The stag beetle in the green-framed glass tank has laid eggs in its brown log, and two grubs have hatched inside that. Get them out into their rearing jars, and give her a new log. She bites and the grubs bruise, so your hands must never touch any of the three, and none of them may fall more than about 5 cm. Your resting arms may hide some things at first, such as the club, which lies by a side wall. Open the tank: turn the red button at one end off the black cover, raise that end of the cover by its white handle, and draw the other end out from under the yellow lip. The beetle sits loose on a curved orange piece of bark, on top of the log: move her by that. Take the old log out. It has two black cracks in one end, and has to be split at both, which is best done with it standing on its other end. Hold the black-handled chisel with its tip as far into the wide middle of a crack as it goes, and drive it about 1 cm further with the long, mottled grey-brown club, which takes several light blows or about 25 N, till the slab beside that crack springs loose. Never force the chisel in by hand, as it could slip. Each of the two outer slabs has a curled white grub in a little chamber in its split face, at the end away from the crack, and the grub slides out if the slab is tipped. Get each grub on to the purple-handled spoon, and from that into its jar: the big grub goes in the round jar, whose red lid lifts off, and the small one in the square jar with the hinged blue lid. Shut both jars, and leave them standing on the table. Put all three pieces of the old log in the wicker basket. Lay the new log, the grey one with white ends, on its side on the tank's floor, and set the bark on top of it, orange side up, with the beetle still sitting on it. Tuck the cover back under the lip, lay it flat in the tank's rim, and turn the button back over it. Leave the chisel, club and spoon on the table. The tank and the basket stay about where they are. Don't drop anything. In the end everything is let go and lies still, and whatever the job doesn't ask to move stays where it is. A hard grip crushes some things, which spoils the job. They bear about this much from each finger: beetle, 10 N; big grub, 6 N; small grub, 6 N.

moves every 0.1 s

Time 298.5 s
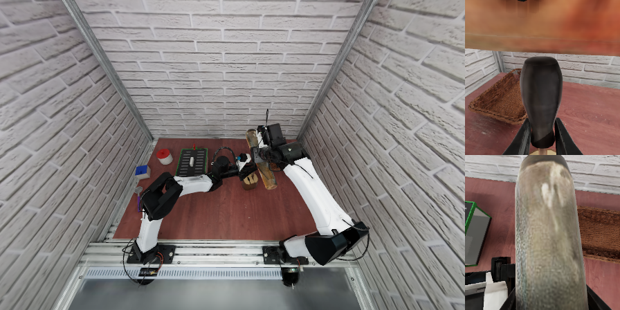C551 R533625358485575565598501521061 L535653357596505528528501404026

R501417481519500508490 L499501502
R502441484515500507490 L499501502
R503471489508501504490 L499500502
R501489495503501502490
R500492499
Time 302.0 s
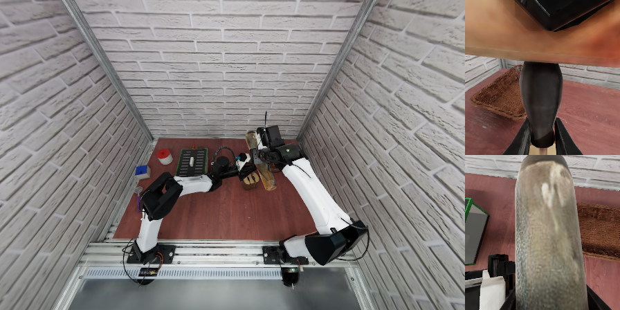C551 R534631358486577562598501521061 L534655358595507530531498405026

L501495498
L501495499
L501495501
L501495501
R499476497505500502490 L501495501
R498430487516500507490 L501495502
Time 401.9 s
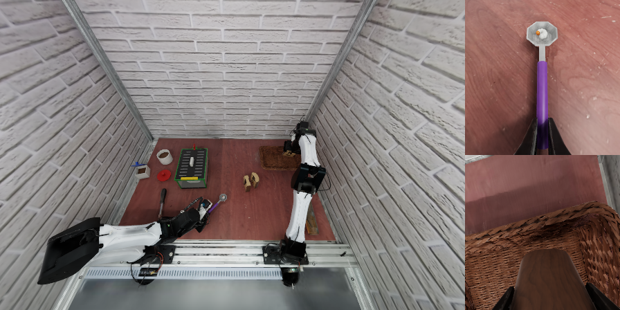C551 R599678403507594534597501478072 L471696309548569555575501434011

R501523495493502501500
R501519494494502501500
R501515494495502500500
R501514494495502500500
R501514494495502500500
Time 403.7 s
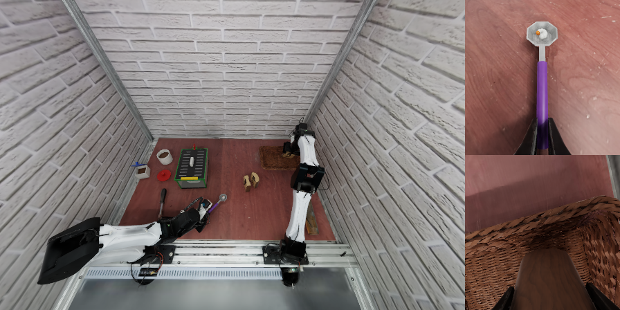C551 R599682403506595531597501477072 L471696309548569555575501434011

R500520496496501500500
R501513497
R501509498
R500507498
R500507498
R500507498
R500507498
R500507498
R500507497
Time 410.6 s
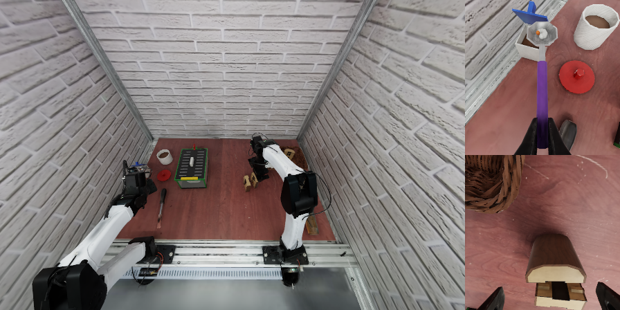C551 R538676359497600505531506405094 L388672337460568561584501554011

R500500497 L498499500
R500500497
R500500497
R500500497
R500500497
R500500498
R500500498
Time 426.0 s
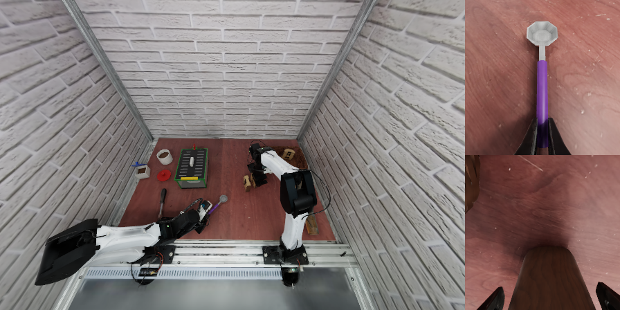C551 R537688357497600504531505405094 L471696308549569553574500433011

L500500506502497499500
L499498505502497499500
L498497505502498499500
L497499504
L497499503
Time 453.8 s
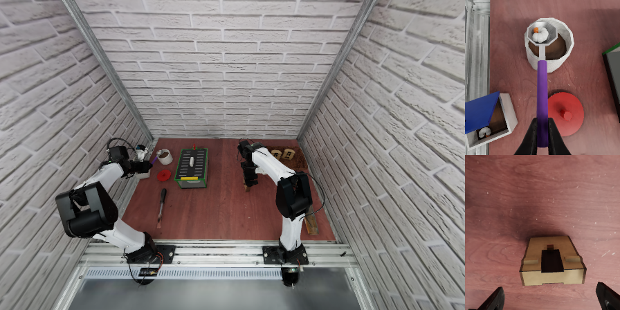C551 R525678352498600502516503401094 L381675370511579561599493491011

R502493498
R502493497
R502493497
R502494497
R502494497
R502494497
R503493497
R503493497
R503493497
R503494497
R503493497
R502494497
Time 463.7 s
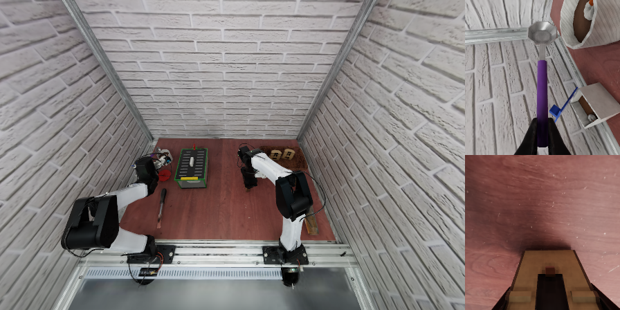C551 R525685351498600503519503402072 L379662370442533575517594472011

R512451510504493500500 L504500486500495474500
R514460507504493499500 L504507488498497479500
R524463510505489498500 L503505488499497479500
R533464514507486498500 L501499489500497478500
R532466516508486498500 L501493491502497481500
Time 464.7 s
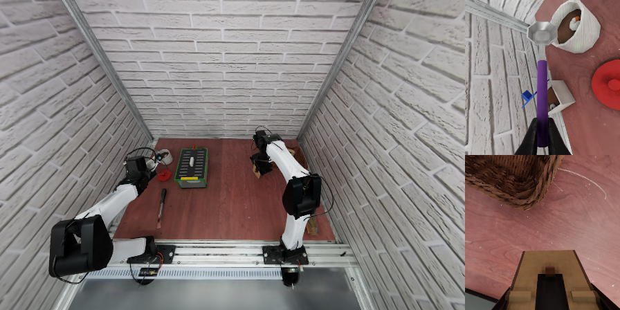C551 R540667361497599510547510413072 L381664361455555571559577478011

R530466518510482497500 L505493487502497481500
R533467521510481496500 L506493483503496480500
R534471522510479496500 L507494479504495478500
R529477520508482496500 L506495481503495481500
R532485522506481495500 L508498477503495480500
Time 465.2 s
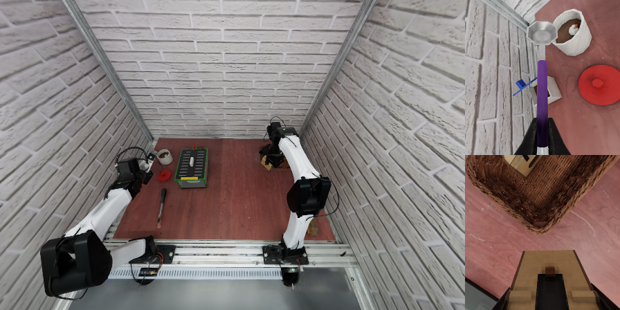C551 R553657368498598519567515427072 L382661355463560571578562489011

R533491524505479495500 L509505472502495478500
R527494521504482496500 L508508475500496481500
R531496522504481495500 L509508473501495480500
R533497524504479494500 L511508473501495478500
R526496522505482495500 L509508476500496482500
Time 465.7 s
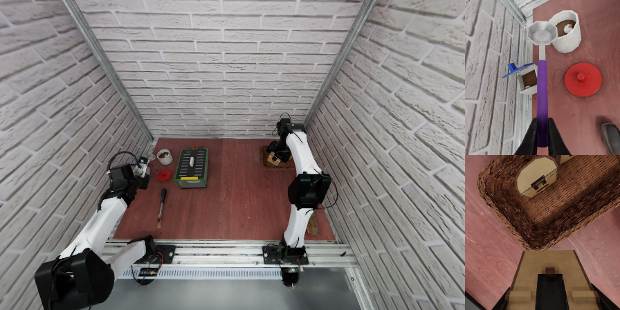C551 R563657374499598519581512443072 L383662347470563572589545498011

R531500523504482494500 L508509474501495480500
R533501523504480493500 L509511472501494479500
R528499523505483494500 L508512474500495482500
R532501523505482494500 L507516472501494481500
R535502525504480493500 L505521469502492480500
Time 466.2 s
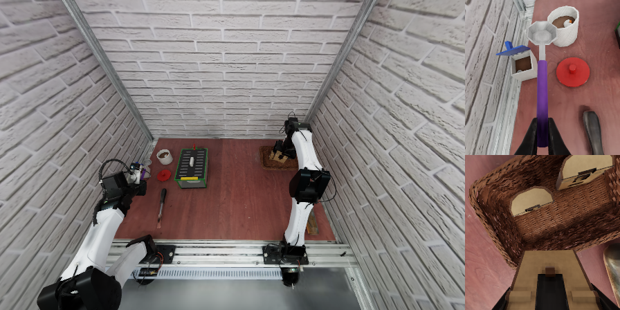C551 R574660380501598519592507461072 L384664338476565572596526509011

R529499523505483494500 L504521473501493483500
R526506520503486495500 L502524475501493485500
R522513515500488496500 L499526477501493487500
R521516518501488496500 L494533473502490488500
R518524516499492498500 L493534476503491490500
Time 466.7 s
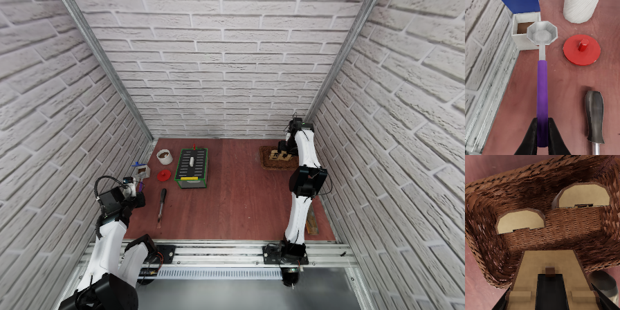C551 R583666386502598518598502480072 L382678325476569568596508526011

R514530512497495499500 L494533482504493492500
R510527512498498500500 L494527488504495494500
R508525511499499500500 L497524496505498496500
R508520511500500500500 L499519502505501498500
R508516512501501500500 L501517506505502500500
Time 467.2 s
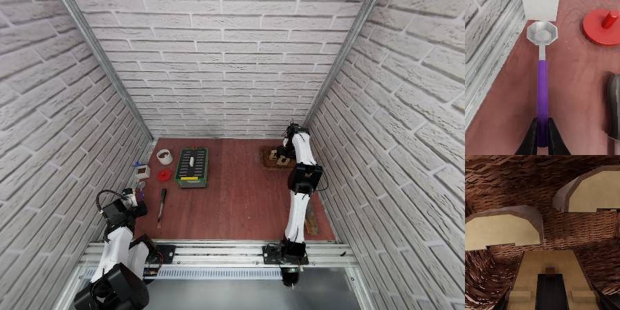C551 R584678387501600509599501484072 L380692319475570567594501535011

R508511511 L500509506504502501500
R508511510501501499500 L499504506504502501500
R508508510501501499500 L498500506504502502500
R508508510 L499502505504502501500
R507508507501501500500 L501504504503503500500
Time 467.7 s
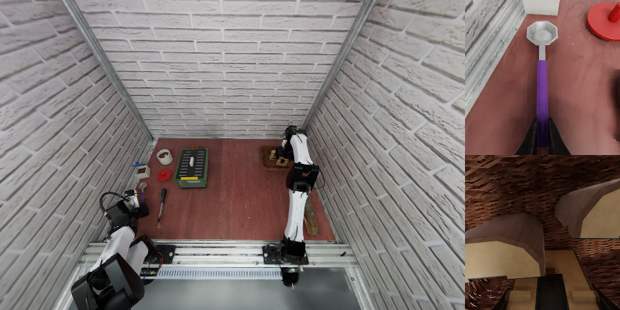C551 R585684389501600508599501484072 L380696319474568568594501535011

R506505504 L502502503502503500500
R506503504 L502503503502502500500
R506502504 L501504502
R506501504 L501506502
R506501504 L501505502
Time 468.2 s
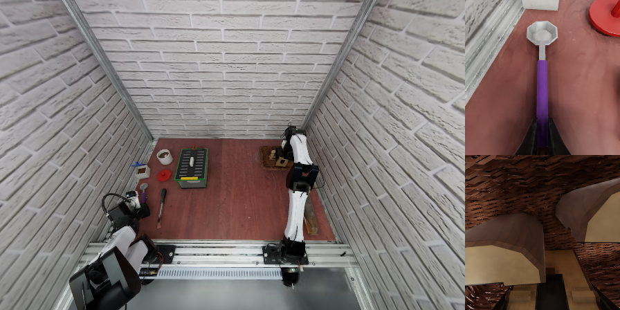C551 R585685389501600507599501484072 L380698320474568569594501535011

R506501504 L501502502
R507501504 L501500502
R506501504 L502500501
R506500504 L502500501
R506501504 L503500500
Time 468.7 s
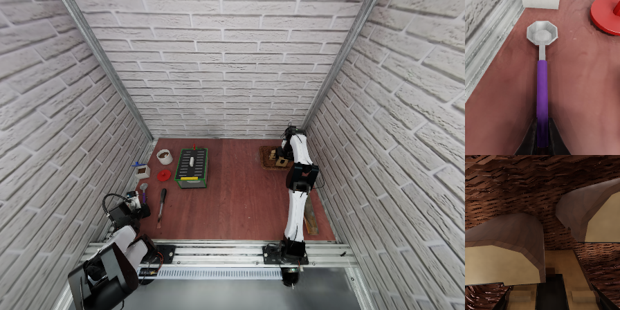C551 R585685389501600507599501484072 L379699320474568569594501535011

R506501504 L503500500
R506501504 L503501500
R506501504 L503501500
R506501504 L503501500
R506501503 L503500500
R506501503 L503500500
R506501503 L503500500
R506501503 L503500500
R503500502500501500523 L501500500500501500520
R500500500500500500523 L500500500500500500520
R500500500500500500515 L499501500500499500513
hold
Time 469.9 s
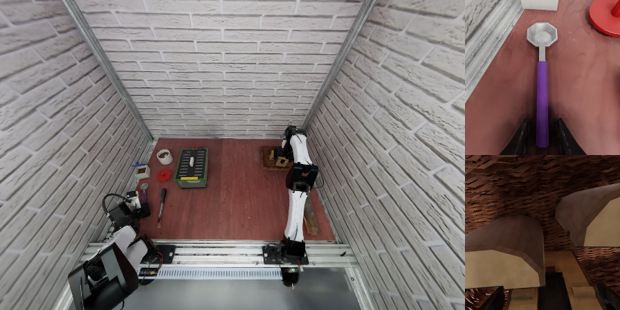C551 R585685390501600507599501484094 L380699320474567569594500535030

R500484497503500500500 L499477500
R499468494506501499500 L499455500
R499452492509501498500 L493442517496500499500
R499434495513501498500 L489448530491501496500
R500433492516501497500 L490477532484501492500
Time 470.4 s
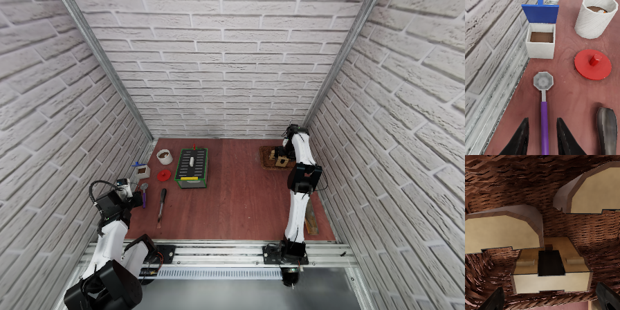C551 R584676387501599510599501484094 L376677330474564573595502532030

R499444486515501498500 L490494528483500492500
R499456480514501498500 L489494526486500495500
R501467491513501498500 L490490519491499498500
R503472489515501497500 L489487522492500499500
R504476483517501497500 L489487524491500498500
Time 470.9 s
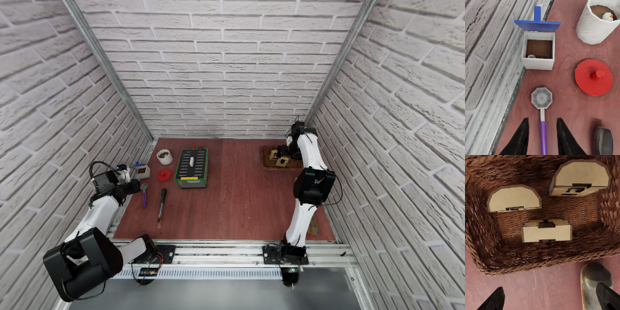C551 R583666377503598519599500484094 L372674341480574564595500530030

R504476472518501497500 L487485531490501497500
R505471485518501497500 L490488523492500498500
R505467490521500496500 L491490522492500498500
R504472488521500497500 L492491522490501497500
R503479476518500497500 L489488529490501497500
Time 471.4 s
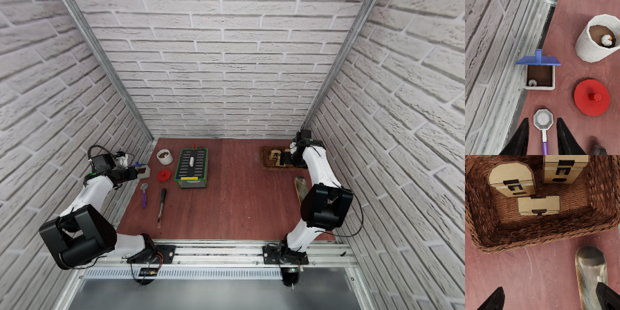C551 R584661364506595532599500483094 L366667355483579559596500528030

R503477483517500498500 L491490522491501498500
R503477498515499498500 L494494515491501498500
R501483508511499499500 L496498511490501498500
R501491509507499500500 L496498512491501498500
R500494507506499500500 L497499510492501498500
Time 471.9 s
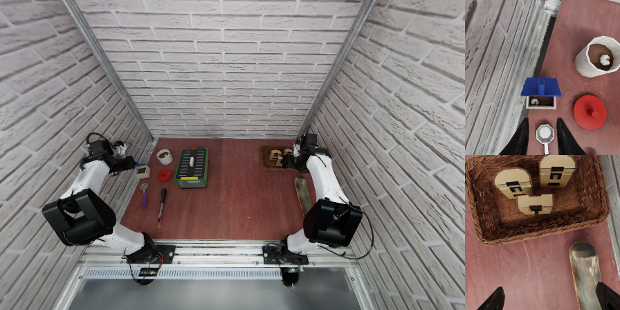C551 R584657360508591541599499483094 L363662363485581556596499527030

R500494506505500500500 L498500506492500499500
R500494506505500500500 L499501504493500499500
R500494505505500501500 L499501504493500499500
R500494505505500501500 L499502503494501499500
R500494505505500501500 L498502504494501499500
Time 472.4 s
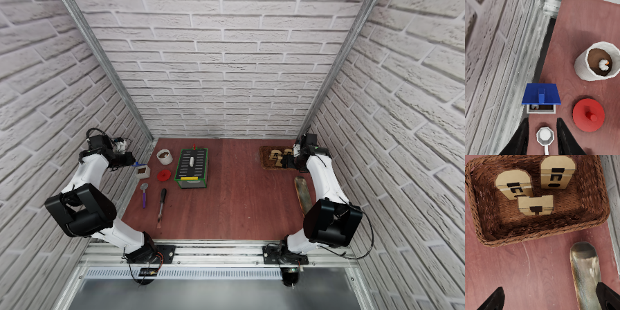C551 R584657360507591541599499484094 L361661367486583553596499526030

R500494505505500500500 L498502504494501499500
R500494504505500500500 L499502503495500500500
R501494504504500500500 L500503500495500500500
R500494503504500500500 L501504498495500500500
R500494503504500500500 L501504498496500500500
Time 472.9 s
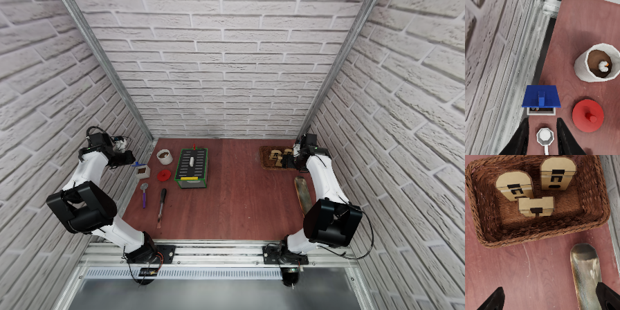C551 R584657361507590542599499484094 L361660369487585552596499526030

R500494503504500500500 L500504499496500500500
R500494502503500500500 L500504498496500500500
R500494502503500500500 L500504498496501500500
R500494502503500500500 L500504499496501500500
R500494502503500500500 L500504499497500500500
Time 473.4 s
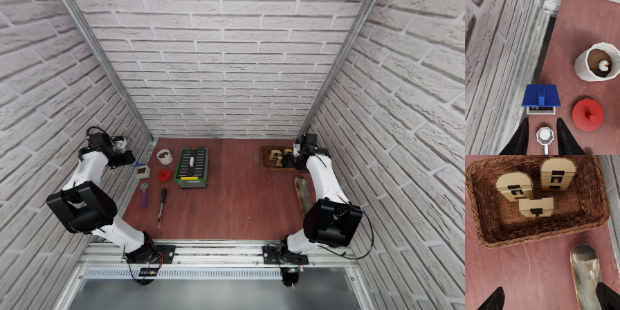C551 R584657361507590542599499484094 L361660368487585551596498526030

R500494502503500500500 L499503499497500501500
R500494502503500500500 L499504499497500501500
R500494502503500500500 L499504499497500501500
R500494502503500500500 L500503499497500501500
R500495501 L500503499497500500500
R500496500 L500504499497500500500
R500498500 L500503499497500500500
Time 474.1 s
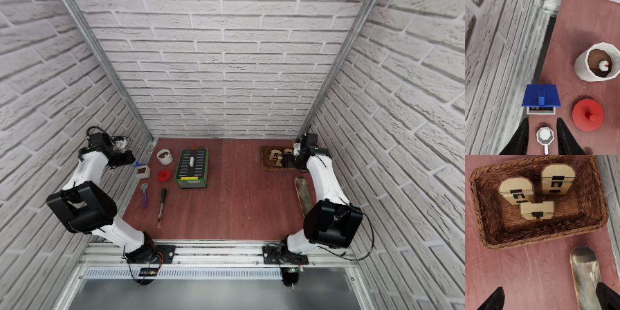C551 R584655362507589544599500484094 L361660368487585551596498526030

L500504499497500501500
L499503499497500501500
L499504499497500501500
L497514508497501501500
R500500500 L494524516497501500500
L493534519497501500500
L493537519
L497530506
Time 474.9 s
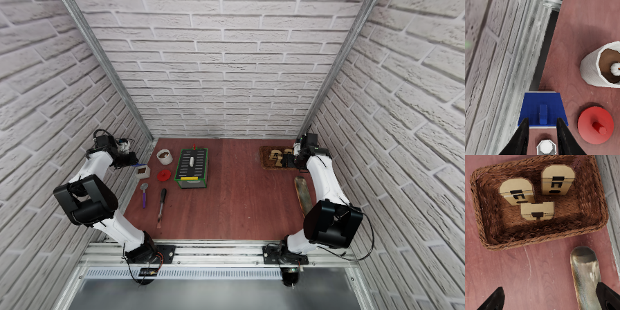C551 R584655362507589545599500484094 L359670373489586550597498526030

L501527493
L504527483
L504518482
L502506486503500504500
L499496493504501504500
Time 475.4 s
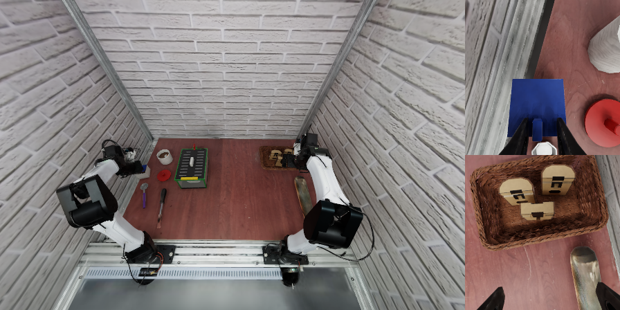C551 R584655362507589545599500484094 L363682367490588547597497526030

L497498496503501504500
L496501497502501503500
L497505495
L498505495
L498504495
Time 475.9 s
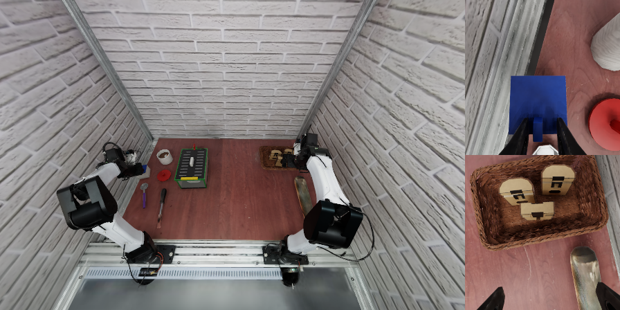C551 R584655362507589545599500484094 L363685366489587549597498525030

L498503496
L498503495
L498502496
L499502495
L499502495
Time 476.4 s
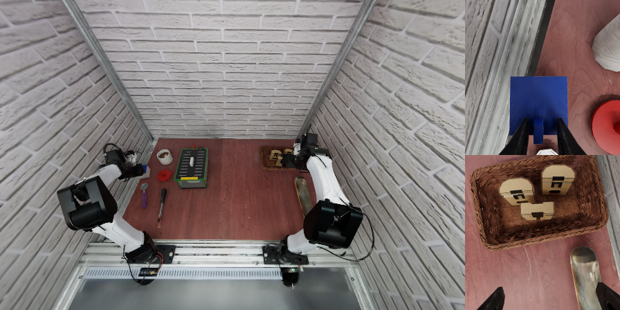C551 R584655362507589545599500484094 L363685366488585551597499525030

L499502494
L499501494
L499502494
L500502494
L500502494
L500502494
L499502494
L500502494
L500501494
L500502494
L500502494
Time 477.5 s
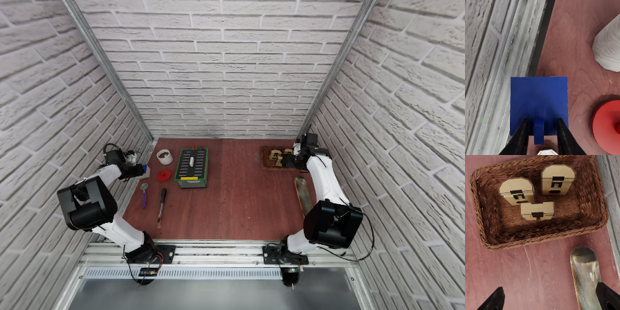C551 R584655362507589545599500484094 L362685366488585551597499525030

L500501497499500500520
L500500500500500500520
L500500500500500500511
hold
L500480500
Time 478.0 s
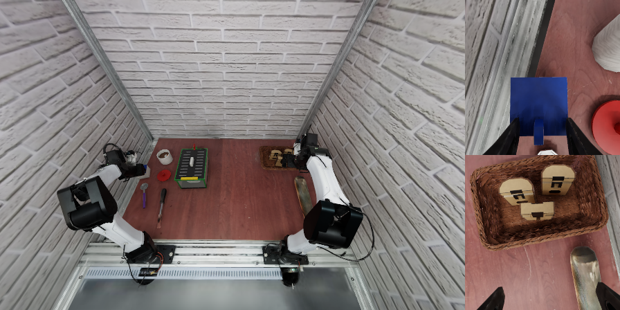C551 R584655362507589545599500484094 L362685366488585551597499525050

L500460500
L509447500
L517439500501501501500
L532462495499502500500
L543488493496503499500
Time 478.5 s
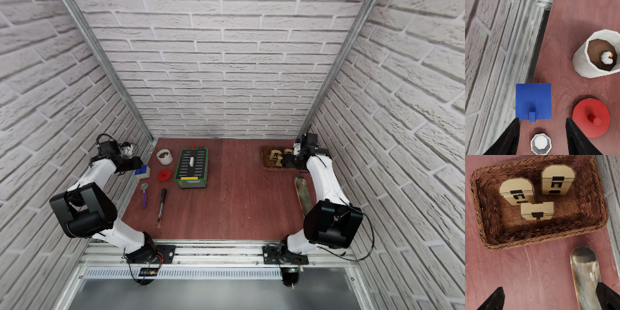C551 R584655362507589545599500484094 L367669368488583555597499522050

L542506491494502499500
L541516490494501499500
L537515491495500500500
L533509494
L520501498
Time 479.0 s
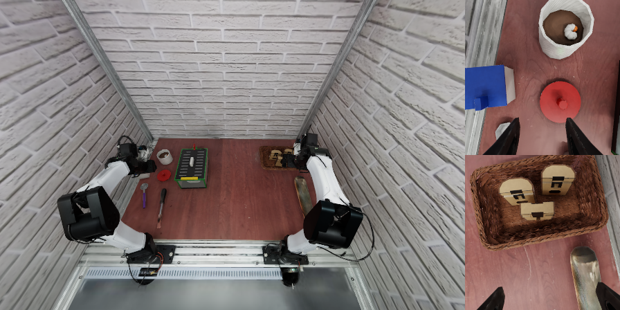C551 R584655362507589545599500484094 L385675365493587549599498516050

L514500500502498502500
L511501500502498502500
L512504500
L512503501
L509501501501499502500
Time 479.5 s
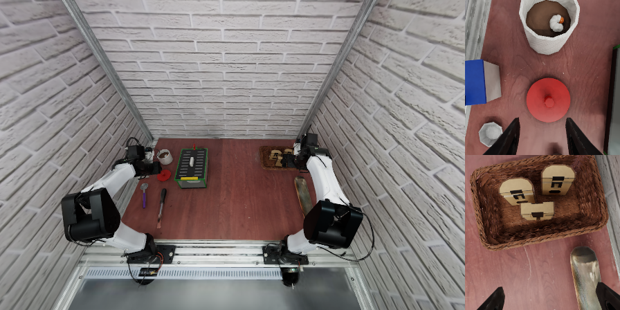C551 R584655362507589545599500484094 L391678365493587549599498516050

L506500501
L506499501
L506500500
L506500500
L504499500501499502500
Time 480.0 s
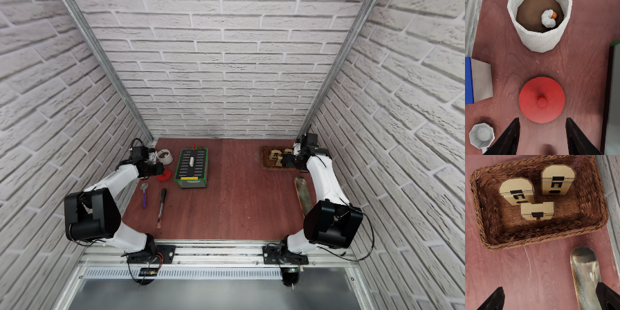C551 R584655362507589545599500484094 L394680364493587549599499516050

L502497500
L500496501
L499496500
L499496500
L500496500
L500496500
L500496500
L499496500
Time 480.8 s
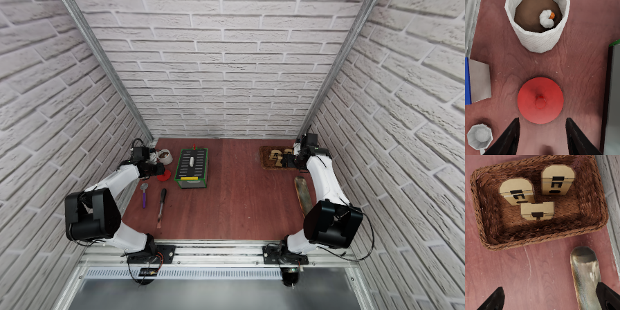C551 R584655362507589545599500484094 L394680365493587549599499516050

L499496500
L499496499
L499496500
L500497500
L500497499
L500497499
L499497499
L499498499
L499498499
L499498499
L499498499
L500498499
L499498499
hold
